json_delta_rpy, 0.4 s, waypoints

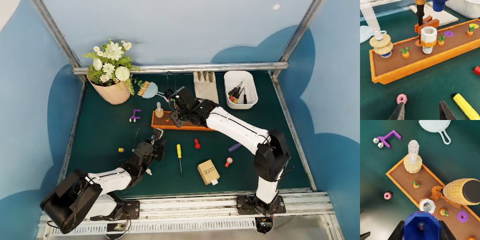R 368 39 180, 47 35 -81, 64 -76 5, 39. L 285 115 94, 81 -42 -42, -48 -88 -4, 38. Camera -88 44 935, 49 -2 -87, -3 -100 1

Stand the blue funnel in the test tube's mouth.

{"right": {"position": {"x": 15.6, "y": 0.5, "z": -33.5}, "rotation": {"roll": -0.3, "pitch": -0.7, "yaw": -1.6}, "grip": 0.00}, "left": {"position": {"x": 0.1, "y": 0.0, "z": 0.0}, "rotation": {"roll": 0.0, "pitch": 0.0, "yaw": -0.1}}}
